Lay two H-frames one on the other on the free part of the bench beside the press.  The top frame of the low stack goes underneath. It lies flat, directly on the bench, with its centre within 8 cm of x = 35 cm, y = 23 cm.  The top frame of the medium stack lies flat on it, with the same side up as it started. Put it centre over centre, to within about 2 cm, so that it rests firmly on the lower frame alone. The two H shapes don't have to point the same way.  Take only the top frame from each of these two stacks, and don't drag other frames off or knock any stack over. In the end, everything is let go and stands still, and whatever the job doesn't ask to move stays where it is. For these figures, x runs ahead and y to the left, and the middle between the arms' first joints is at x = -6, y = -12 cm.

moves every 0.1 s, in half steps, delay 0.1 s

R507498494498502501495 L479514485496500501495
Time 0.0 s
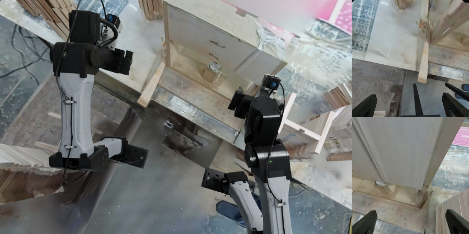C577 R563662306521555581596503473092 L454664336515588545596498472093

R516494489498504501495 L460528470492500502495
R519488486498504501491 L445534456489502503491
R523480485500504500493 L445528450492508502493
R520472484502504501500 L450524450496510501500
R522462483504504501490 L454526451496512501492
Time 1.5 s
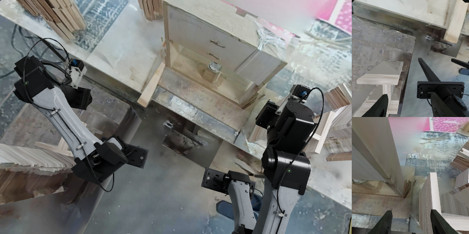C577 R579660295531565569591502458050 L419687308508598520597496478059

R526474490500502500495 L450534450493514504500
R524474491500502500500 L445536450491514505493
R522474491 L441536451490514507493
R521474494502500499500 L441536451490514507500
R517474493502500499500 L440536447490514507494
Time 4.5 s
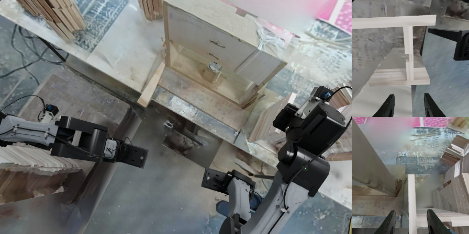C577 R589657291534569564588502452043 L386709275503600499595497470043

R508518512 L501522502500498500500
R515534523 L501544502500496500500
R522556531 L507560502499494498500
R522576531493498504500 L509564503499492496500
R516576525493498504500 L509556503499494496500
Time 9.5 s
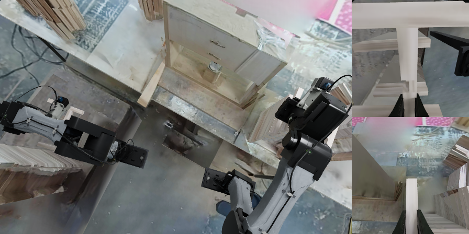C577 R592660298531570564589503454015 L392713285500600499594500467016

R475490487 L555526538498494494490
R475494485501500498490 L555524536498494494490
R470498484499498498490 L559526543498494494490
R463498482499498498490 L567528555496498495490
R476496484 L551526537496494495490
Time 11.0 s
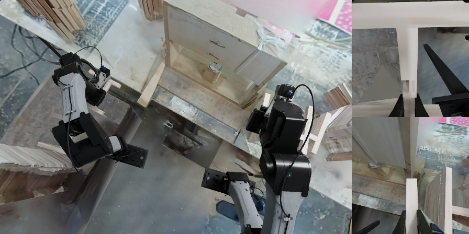C577 R568659293518571568596502472015 L422719317501600497590498456016

R456498492502492499490 L554518569499498498490
R471496494 L540514549
R470498497503498497490 L541514548499496498490
R462500499501496498490 L546514557500498500490
R452502500501492498490 L556518569499500498490
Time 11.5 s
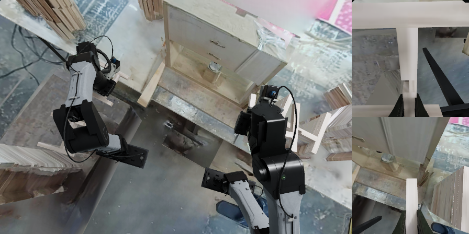C577 R557659293511572569598503482015 L431721328501600497589498454016

R471500500 L540518551
R468504503501500498490 L540520549498496499490
R460508506501496498490 L548520555499498498490
R448510507501492498490 L559524566499502498490
R466508506 L543522548
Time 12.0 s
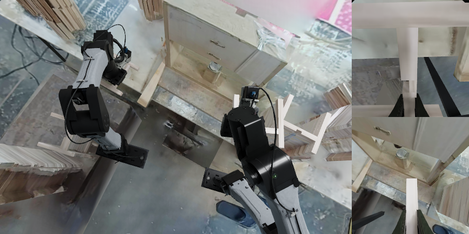C577 R546660293504572569600503492015 L440723340500600497587498451016

R463510509501496498490 L538534545
R455512511501494498490 L541548546
R452514512504492499490 L543554548498498499490
R448516515504492499490 L542560537
R450522515501492498490 L536564537
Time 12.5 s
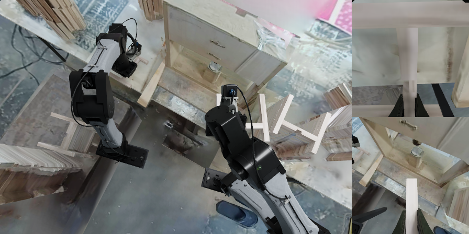C577 R534662295497573569600503502015 L448729350500600498586499449016

R446532516498490494490 L526560526
R447536518498490494490 L516554510
R447538518498490494490 L509536502
R448542515498488492490 L507528496
R446544516498488492490 L506526492494498500490
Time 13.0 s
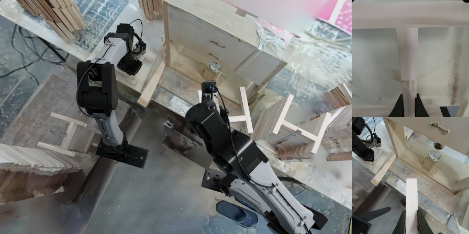C577 R522664298489572569599504511015 L451736355500600499586499450016

R444548517498486492490 L506524492494498500490
R443548517496484493490 L506524492
R443552517495482491490 L506520492
R440552516495480491490 L504510493498498499527
R438556516495478491490 L502506493498500499527
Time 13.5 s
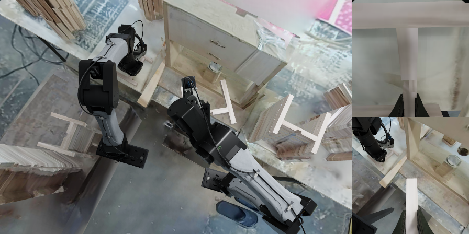C577 R509669304482571568598505520015 L452738355500600498587499450019

R436556517495478491490 L500502492498500499520
R436560517495476489490 L500498492
R442558515495476489490 L497468490
R446554514495478491490 L495438491
R457546509498482492490 L494424502
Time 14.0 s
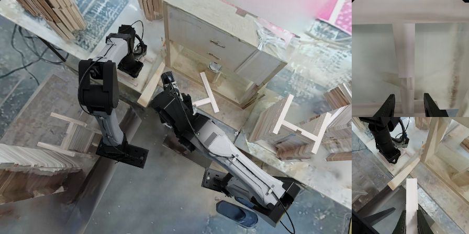C577 R496675310475572565595504532015 L452737352500600494587497451042

R459544508498482492490 L474410518513496500500
R457544509498482492490 L452406512515494500500
R455546511496482493490 L435408505515492500500
R445550518496478495490 L420418503515492500500
R434548524499474496490 L416428500515494500500
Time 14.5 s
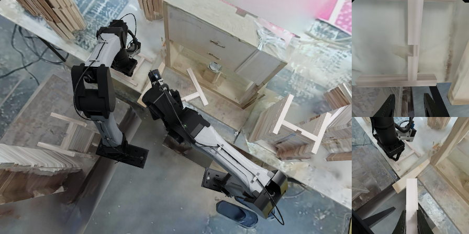C577 R487682314470573561591503541015 L446727350501600491589496455042

R428548530501472498490 L415434496513494500500
R446534522501478498490 L437444500511498501500
R447530524501478498490 L437442500513498502500
R441526532502476499490 L432440495513498502500
R430532540502474501490 L416434492511496503500
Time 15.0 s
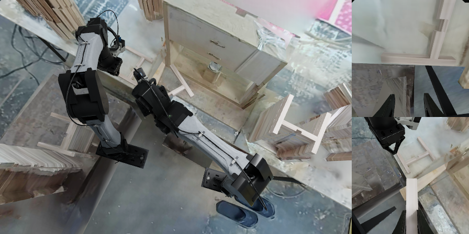C577 R476690318464575556585502552015 L434721348502600492592495460042

R448534528501478498490 L432440497513498502500
R453538531501478498490 L432442497514498504500
R446534537504478501490 L430440490511498503500
R437536546505474503490 L417436487511496503500
R455536532502480499490 L431442493512498505500
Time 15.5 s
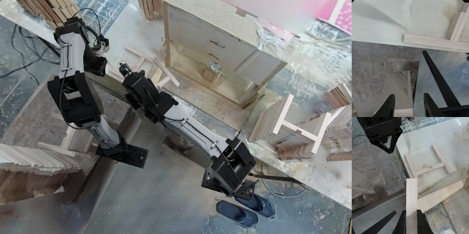C577 R462697327455573551577502564015 L420715344503600492594495466042

R455538532500478500490 L433444493512500505500
R449536540502476501490 L430444488509498503500
R440538549505474503490 L416440485510496505500
R456538534502478501490 L434452488507498504500
R457542532502478501490 L436460488505498503500
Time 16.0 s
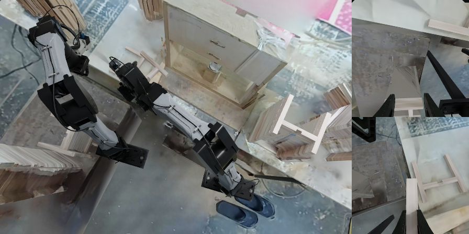C577 R452705335449573546568502573015 L406707342503600496596496472042

R452538535503476503490 L435464486503498503500
R450536542506476505490 L429466486
R458540533503478503490 L435468486503498503500
R473530521502484501490 L455476490
R476522518503486503490 L471484494
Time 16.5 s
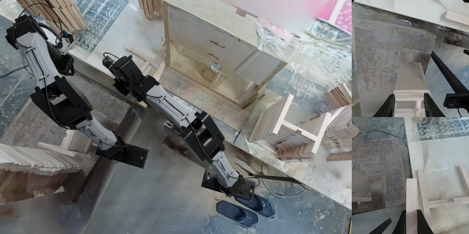C577 R443713342443572540559502581015 L396702340502600498597497476042

R478514517503486503490 L484488494
R479516519503488503490 L486488494
R484522517501490502490 L486488494
R488524514500490500490 L486488494
R489524512500492500490 L489490497
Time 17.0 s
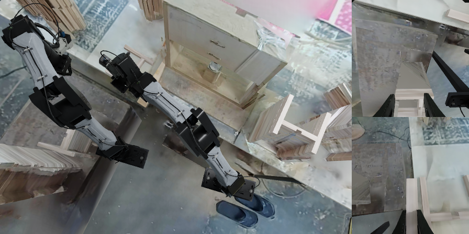C577 R439715346439570537554502584015 L394701339502600498597498475042

R489524512500492500490 L493494498
R490524509500492500490 L498496499
R492522509498492501490
R497520505
R501516502
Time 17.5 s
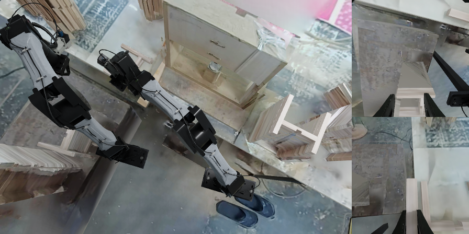C577 R437717347437569536551502586015 L393700339502600498597498474042

R501514502
R501514502
R501514502
R502514501
R502510501
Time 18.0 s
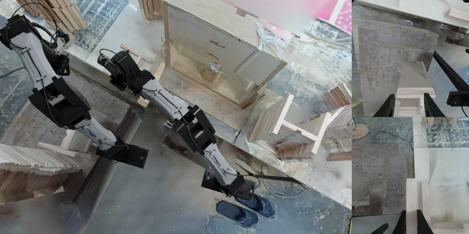C577 R436718348436569534549503587015 L393700339501600498597498474042

R502506499
hold
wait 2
R499516519
R501530537500502500490
R502544549
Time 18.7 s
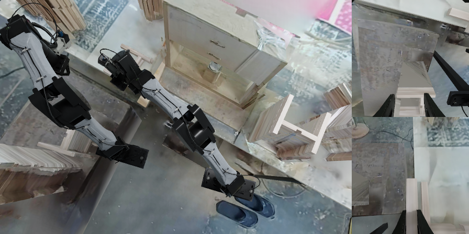C577 R436719349436569534549503587015 L393700339501600498597498474042

R505552553499504498490
R502546535
R499538517
R495524506
R492516502
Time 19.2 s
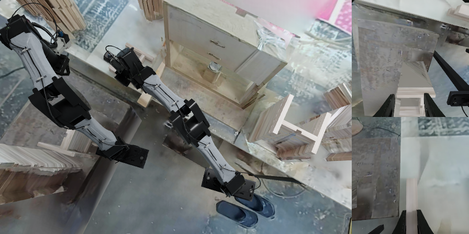C577 R438730357438570535551503586015 L393700339501600498597498474042

R495518497
R498524494
R500524494
R502524491
R502524491
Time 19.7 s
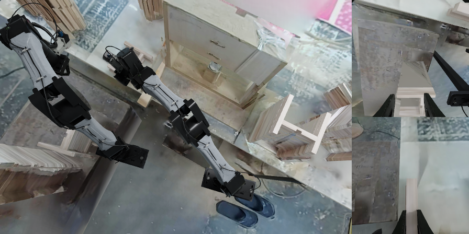C577 R437730358436568536551502586015 L393700339501600498597498474042

R502524491
R502524491
R502524491
R502518493
R501508498
R500500500500500500529
R500500500500500500529
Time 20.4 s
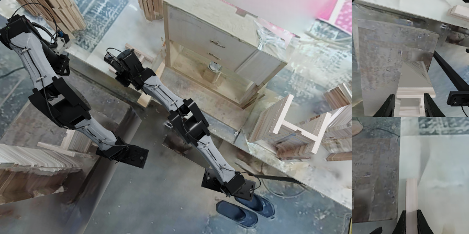C577 R437733357437570535551502586018 L393700339501600498597498474042

R499500498500500500520
hold
hold
hold
R500482500
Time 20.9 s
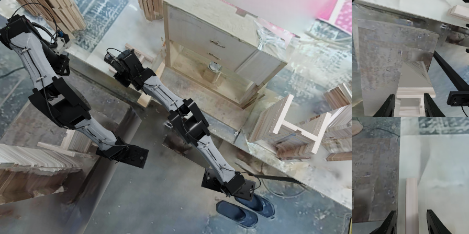C577 R437733357437570535551502586042 L393700339501600498597498474042

R500466500
R500434500
R495396506
R502368506506502507500
R504348505512502511500
R521348494512500511500
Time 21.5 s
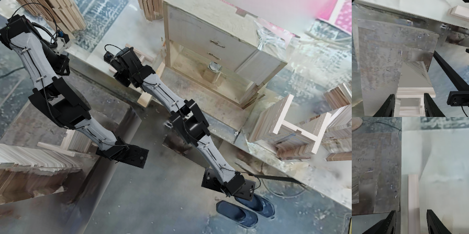C577 R439731355441575531551505586042 L393700339501600498597498474042

R514358498514500512500
R526362490514500511500
R540384482509500508500
R551398474506500507500
R537410485508500506500
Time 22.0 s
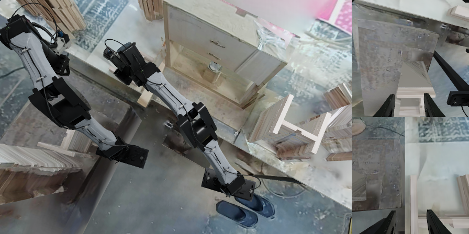C577 R444716352440573532551504586042 L393700339501600498597498474042

R519420494509500508500
R506432498509500508500
R503444497508500506500
R504444499508500506500
R502440499509500508500
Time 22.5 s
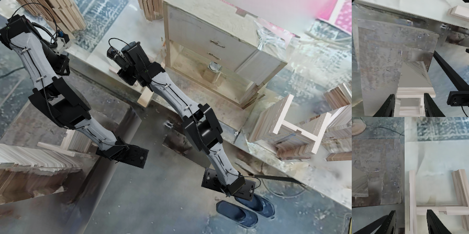C577 R447713351440573532551504586042 L393700339501600498597498474042

R502444501509500508500
R501456502506500505500
R501482502
hold
R501506502
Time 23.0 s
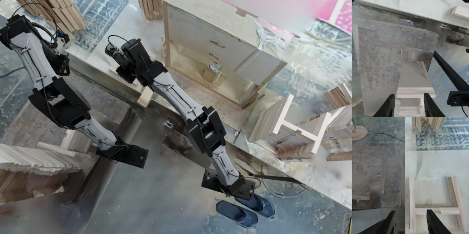C577 R447705351437569535551502586042 L393700339501600498597498474042

R499504502
R499504502
R497502505
R497502505
R499508502
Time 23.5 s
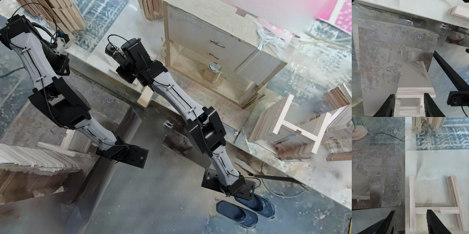C577 R447704351437569535551502586042 L393700339501600498597498474042

R500514500
R500514500
R500514500
R500514500
R500514500
R500514500
R500512500
R500510500
R500506500
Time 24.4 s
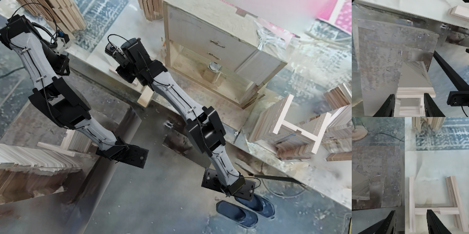C577 R447705351437570535551503586042 L393700339501600498597498474042

hold
hold
hold
hold
hold
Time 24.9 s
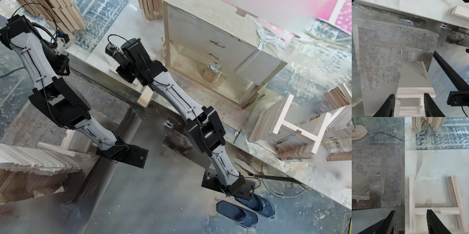C577 R447705351437570535551503586042 L393700339501600498597498474042

done
